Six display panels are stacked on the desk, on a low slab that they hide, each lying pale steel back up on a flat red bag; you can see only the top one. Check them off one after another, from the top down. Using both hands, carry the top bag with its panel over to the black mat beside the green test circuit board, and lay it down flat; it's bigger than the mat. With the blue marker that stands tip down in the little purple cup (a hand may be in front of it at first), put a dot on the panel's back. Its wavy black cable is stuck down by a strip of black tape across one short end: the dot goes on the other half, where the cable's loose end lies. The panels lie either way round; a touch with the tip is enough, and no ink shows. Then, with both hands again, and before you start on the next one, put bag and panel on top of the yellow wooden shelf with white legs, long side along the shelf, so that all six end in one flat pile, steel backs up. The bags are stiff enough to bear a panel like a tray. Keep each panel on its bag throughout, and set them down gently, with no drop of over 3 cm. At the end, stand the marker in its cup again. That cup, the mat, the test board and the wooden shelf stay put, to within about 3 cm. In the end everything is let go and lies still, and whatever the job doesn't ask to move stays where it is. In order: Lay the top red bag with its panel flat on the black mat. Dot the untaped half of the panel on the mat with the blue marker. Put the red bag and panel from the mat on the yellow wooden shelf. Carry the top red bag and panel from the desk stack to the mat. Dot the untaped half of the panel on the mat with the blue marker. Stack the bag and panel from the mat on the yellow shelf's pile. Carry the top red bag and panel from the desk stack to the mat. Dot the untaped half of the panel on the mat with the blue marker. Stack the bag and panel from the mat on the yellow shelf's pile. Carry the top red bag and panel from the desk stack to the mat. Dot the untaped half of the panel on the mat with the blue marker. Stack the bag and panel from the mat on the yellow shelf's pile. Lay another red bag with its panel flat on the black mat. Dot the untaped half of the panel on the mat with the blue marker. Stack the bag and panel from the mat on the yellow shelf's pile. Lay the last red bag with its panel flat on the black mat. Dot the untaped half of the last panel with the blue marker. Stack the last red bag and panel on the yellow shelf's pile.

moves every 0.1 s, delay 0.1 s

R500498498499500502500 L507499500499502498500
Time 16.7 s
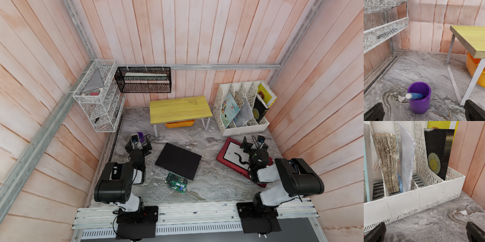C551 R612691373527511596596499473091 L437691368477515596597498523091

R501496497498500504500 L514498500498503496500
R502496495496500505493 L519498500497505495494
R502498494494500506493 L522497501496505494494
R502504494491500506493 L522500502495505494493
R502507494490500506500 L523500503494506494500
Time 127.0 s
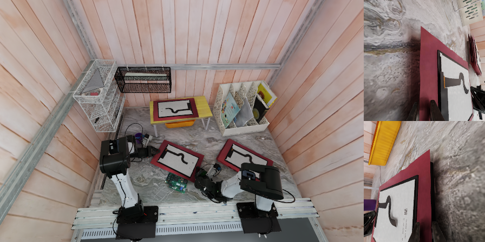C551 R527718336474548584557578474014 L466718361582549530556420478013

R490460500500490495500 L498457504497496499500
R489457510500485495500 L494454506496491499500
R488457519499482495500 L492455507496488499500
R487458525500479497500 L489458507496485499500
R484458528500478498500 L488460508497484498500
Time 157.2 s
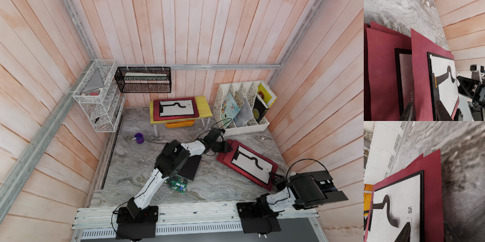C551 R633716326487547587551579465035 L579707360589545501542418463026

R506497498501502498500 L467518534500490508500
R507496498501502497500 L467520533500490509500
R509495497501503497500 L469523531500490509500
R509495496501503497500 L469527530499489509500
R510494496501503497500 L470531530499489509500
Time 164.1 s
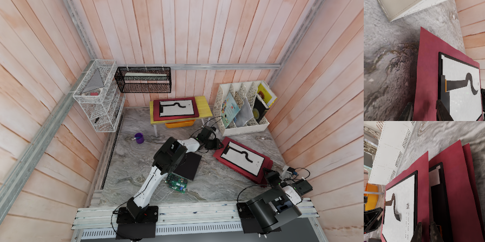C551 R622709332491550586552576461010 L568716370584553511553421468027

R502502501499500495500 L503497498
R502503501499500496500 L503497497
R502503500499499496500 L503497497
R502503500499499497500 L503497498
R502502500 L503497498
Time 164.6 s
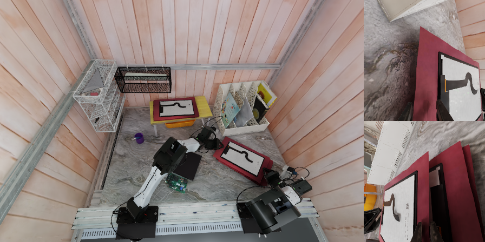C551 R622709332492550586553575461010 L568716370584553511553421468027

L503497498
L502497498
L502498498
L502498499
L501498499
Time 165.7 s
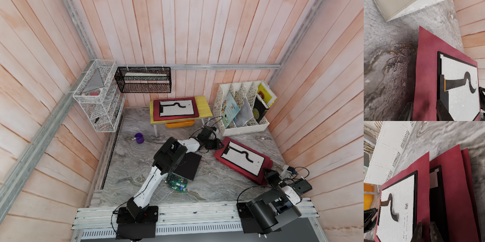C551 R623710332493551586556573461010 L569715370585552510552421468026

L501499499500500500494
R498499500 L501499499500500500494
R498499500 L501499499500500500494
R497499500 L501499498500501500494
R497499500 L501499498500501500494
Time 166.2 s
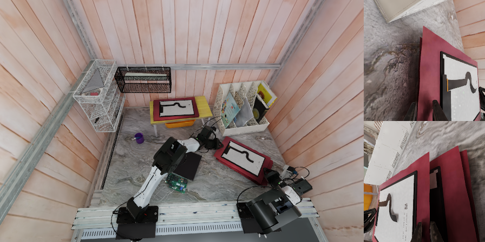C551 R623710332494551586557572461010 L569715370585552510552421468018

R497499500 L501499498500501500495
R498499500 L501499498500501500495
R498500500 L501499498500501500507
R498499500 L501499498
R498499500 L501499498
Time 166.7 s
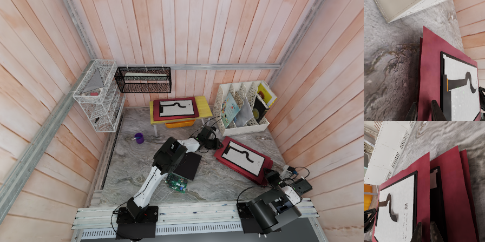C551 R623710332494551586556572460010 L569715370585552510552421468016

R498499500 L501499498
R498499500 L501499498
R498499501 L501499498
R498499501 L501499498
R498499501 L501499499
R498499501
hold
L501499499
hold
R498499501 L501499499
R498501501503501507500 L501492500
R498503502504502513500 L500484502
R500494506504504513500 L498474507
R501483510504505510500 L495466510499499500500
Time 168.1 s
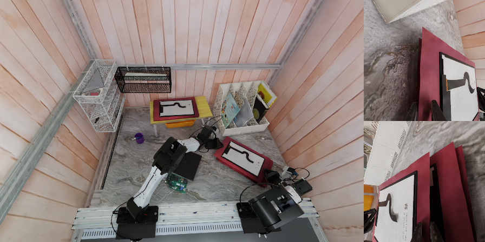C551 R623712331492553585550576458010 L569714371585552510553421468016

R494473518504500506500 L485464512499496500500
R488470524504496504500 L473468511497492501500
R481481527502492503500 L462481507496489502500
R478490528501491502500 L455494503496486502500
R477495531501489501500 L453501501496484502507
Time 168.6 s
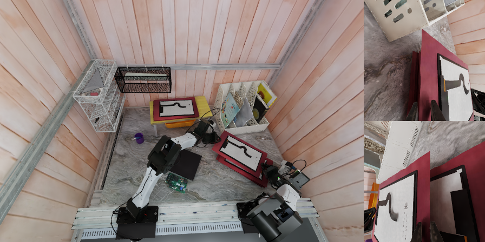C551 R616705339483551584550578463010 L560704374583553517555422472015

R479495534503489499500 L455501501498483500500
R478492537505489498500 L456498502500483499500
R478488539507489497500 L456495503502484498500
R487485532508493496500 L471490505503488498500
R486482533510494496500 L472487506505489497500
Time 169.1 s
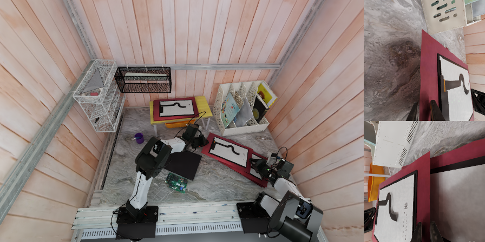C551 R603709347466555576553578467010 L541707372577557529562423487014

R482481536510493496500 L468487505505489497500
R482483533509493496500 L468490503504490497500
R479483533509493496500 L467490502504491497500
R477482534510494496500 L465489502505492496500
R478483532510495497500 L467490501505493496500
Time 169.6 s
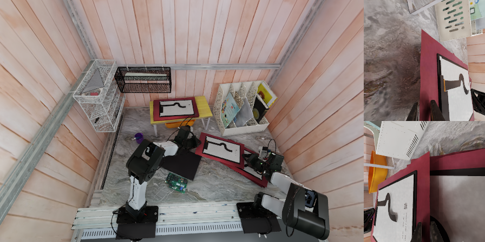C551 R593709354458555572557578474010 L529707371573557539563423494014

R475482531511497497500 L465489499505494496500
R473481530511498497500 L464488499506495496500
R477481528511499497500 L468488499506496496500
R474480526512501497500 L467487498506498496500
R471481523512502497500 L464487498507500496500
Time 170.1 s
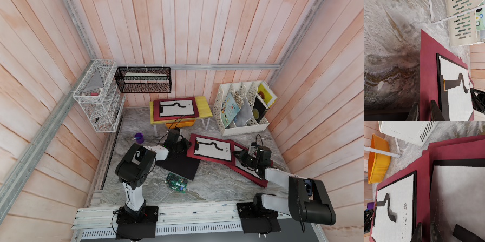C551 R581710358452556568560577479010 L515707369569556545563423499014

R476482521511503498500 L470489497506502496500
R476482517511505499500 L469489495506503496500
R473482514511506499500 L467490494506504496500
R467483509511508499500 L462491491506506497500
R468485505511509500500 L462492490506507497500
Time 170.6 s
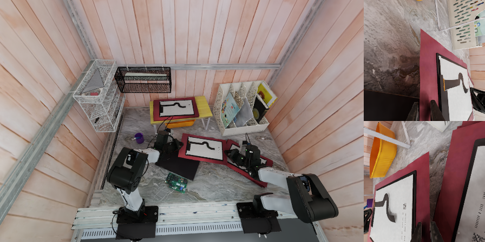C551 R566708358452555569562576483010 L500706367569554549562422497014

R471486501510511501500 L465494489505508498500
R472487499509511501500 L467496486503508498500
R473487497509512502500 L468498485503509498500
R474487496508512502500 L468500484502509498500
R475487494508512503500 L469502483501509499500
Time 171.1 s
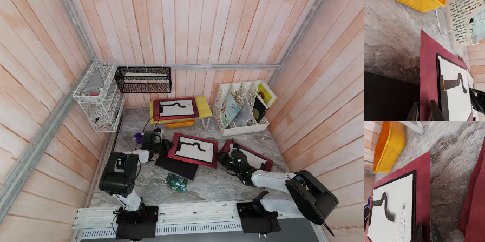C551 R552708352456552573563576483010 L486704366572550547562422488014

R475487494507513504500 L470503482500509499500
R474485495508514505500 L469503483500509500500
R473482496508514506500 L468503485501509500500
R472482495508514506500 L468503486500508500500
R473483495507513506500 L469507484498507500500
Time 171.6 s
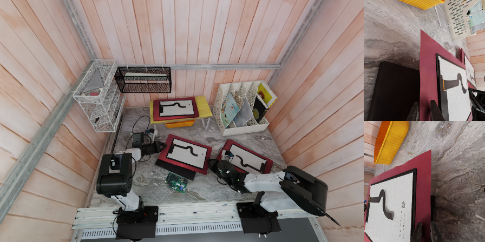C551 R540709343460552576563575482011 L476703363576549543561424478014

R482485500506512506500 L476511484495504500500
R488493502505509504500 L481521483490501499500
R491499504504506503500 L485528483487499498500
R490502504504505503500 L486531484486498498500
R490500505505504503500 L486529485485497497500
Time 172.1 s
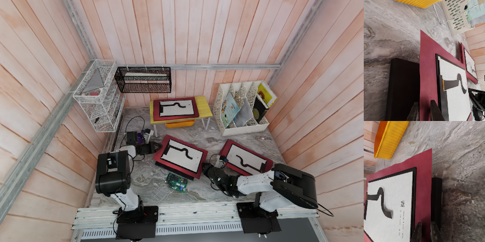C551 R533712338463553576564574480011 L471705361578549539560424475014

R491496505506504503500 L487524485486496497500
R492491507506504504500 L488520486487496497500
R493490509506504505500 L489519488488496497500
R494491510506504505500 L490521488488496497500
R494493510507504506500 L490523489489496498500
